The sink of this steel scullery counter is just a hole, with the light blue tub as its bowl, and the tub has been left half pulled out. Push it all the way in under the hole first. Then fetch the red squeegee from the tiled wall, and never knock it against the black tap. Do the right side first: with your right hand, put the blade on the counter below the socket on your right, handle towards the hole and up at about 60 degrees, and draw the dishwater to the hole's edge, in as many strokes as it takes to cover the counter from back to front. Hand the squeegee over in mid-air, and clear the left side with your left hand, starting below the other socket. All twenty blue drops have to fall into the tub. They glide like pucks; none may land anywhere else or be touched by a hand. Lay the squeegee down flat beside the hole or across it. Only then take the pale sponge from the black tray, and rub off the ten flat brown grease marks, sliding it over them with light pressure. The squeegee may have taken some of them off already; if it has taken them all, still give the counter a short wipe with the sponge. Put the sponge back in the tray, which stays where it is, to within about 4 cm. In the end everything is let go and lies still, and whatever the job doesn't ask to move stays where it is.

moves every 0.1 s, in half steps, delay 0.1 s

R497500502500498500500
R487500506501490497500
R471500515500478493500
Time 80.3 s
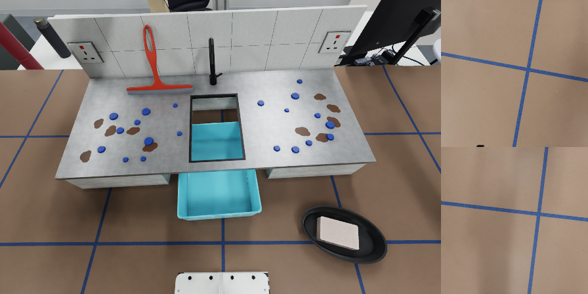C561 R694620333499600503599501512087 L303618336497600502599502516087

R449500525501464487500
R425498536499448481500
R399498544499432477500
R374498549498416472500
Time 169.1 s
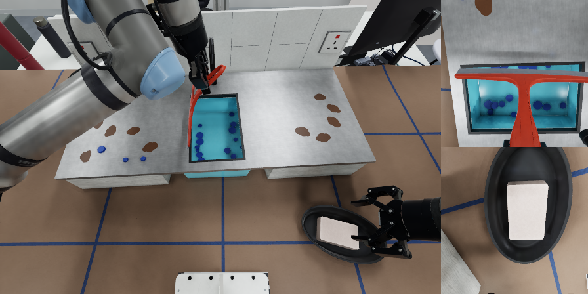C561 R581634272455588514471501404080 L491600352521598498500502600035

L231540496500484500490
L274530492500488500490
L241524475500486500490
L221512453499484498490
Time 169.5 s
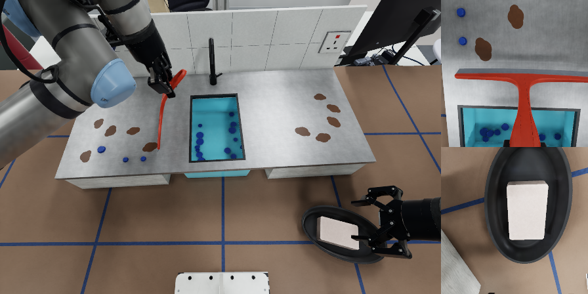C561 R581634272455588514471501404080 L465604352521598500494502600035

L275508457499488498490
L256498436499486498490
L259488420501484497490
L312488430499488498490
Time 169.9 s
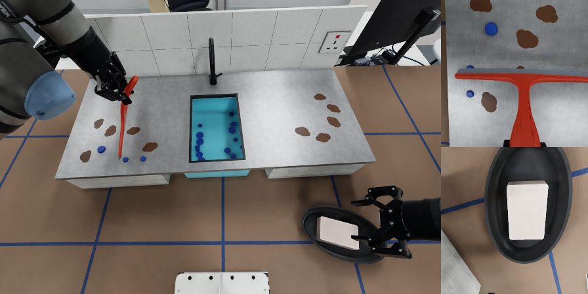C561 R581634272455588514471501404080 L435605347521598501489502599035

L318482421501488497490
L345480422501488497490
L375482433501490497490
L413486450499492498490
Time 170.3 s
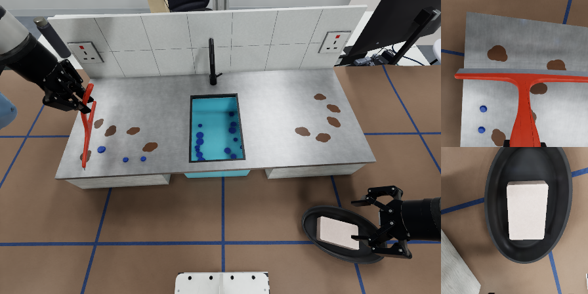C561 R581634272455588514471501404080 L413603338522597502483502599035

L447492468
L472496483
L486500490
L492502496
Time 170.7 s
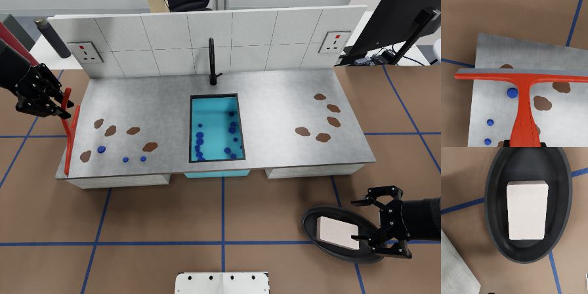C561 R581634272455588514471501404080 L405601334523597502481502598035

L496502498
hold
hold
hold
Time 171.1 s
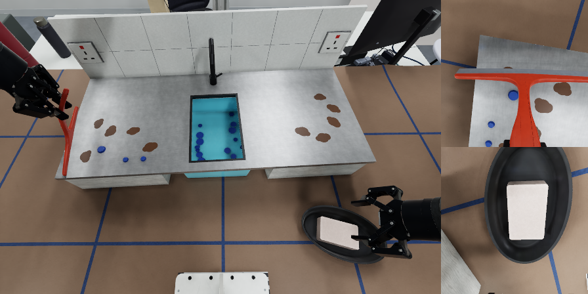C561 R581634272455588514471501404080 L404601333523597502480503598035

hold
R502500499 L503512501
R503502498 L503524501
R503502498 L503536501
R506504498 L502546499
R508506497 L502548499502502499490
R509506496498500497500 L502544499
